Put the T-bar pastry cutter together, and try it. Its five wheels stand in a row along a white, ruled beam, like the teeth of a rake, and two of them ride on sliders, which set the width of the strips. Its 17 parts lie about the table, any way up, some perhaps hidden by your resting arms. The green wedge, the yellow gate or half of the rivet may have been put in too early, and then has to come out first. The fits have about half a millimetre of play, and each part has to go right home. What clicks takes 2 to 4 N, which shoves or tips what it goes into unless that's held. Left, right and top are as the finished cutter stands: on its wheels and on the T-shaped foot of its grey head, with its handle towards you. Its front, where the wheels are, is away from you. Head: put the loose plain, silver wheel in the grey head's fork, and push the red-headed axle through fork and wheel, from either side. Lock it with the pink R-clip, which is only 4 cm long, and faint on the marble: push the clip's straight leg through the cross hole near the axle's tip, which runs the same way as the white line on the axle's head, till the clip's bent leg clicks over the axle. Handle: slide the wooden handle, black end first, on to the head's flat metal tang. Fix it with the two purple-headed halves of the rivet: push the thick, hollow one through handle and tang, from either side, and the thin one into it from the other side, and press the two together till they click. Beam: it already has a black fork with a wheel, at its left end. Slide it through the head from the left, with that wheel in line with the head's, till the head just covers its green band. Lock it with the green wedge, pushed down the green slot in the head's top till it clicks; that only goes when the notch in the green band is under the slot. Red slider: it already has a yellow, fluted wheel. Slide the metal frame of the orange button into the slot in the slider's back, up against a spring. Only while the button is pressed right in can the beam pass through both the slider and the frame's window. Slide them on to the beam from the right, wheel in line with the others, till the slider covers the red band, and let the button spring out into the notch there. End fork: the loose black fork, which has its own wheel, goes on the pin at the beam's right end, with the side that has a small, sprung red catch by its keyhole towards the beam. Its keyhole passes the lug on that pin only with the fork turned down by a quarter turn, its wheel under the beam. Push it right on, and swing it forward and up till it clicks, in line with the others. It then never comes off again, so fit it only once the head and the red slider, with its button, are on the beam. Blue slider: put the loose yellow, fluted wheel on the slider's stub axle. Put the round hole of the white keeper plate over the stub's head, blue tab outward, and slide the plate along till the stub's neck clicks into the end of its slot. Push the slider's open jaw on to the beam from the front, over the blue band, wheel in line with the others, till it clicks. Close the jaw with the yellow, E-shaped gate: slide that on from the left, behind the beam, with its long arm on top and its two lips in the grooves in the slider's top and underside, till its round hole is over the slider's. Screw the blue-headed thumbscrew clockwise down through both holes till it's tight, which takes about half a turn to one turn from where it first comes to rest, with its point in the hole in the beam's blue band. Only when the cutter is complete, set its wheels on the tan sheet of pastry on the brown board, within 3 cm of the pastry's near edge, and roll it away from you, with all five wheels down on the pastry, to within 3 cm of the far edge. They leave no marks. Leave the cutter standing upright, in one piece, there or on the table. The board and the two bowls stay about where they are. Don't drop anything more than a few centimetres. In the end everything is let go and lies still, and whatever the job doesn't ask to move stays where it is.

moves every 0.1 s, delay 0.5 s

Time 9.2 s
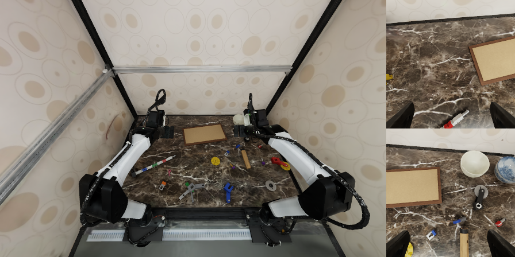C551 R574647366495577563600499509095 L460648365503577563600502493095

R497501497 L502500498
R498500497 L502499499
R498500497 L502499499
R498500497 L502499499
